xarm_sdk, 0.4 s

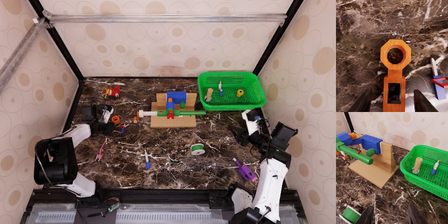R 273 -305 235, 77 53 -36, 56 -83 -2, 43. L 367 311 35, 49 -16 -85, -33 -94 -1, 53. Camera -89 -15 912, 53 0 -85, 0 -100 0
right.set_servo_cartesian([272.6, -304.6, 234.5, -177.0, -68.9, 31.1])
right.set_gripper_position(405)
left.set_servo_cartesian([366.9, 311.2, 34.6, -179.5, -31.4, -19.4])
left.set_gripper_position(498)

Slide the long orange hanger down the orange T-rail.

right.set_servo_cartesian([272.6, -304.6, 234.6, -177.0, -69.0, 31.2])
right.set_gripper_position(410)
left.set_servo_cartesian([370.7, 307.3, 18.5, -179.9, -30.5, -19.7])
left.set_gripper_position(486)
